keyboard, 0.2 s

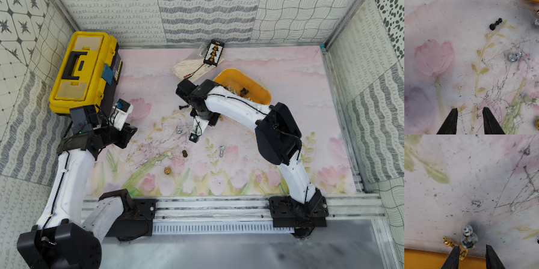R 10 789 373, 10 98 18, -90 1 44, 27. L -265 707 299, 32 77 55, 87 -1 -49, 27. Camera 838, -1 93 36, 100 2 0

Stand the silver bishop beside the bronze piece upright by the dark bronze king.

R> f1 x1
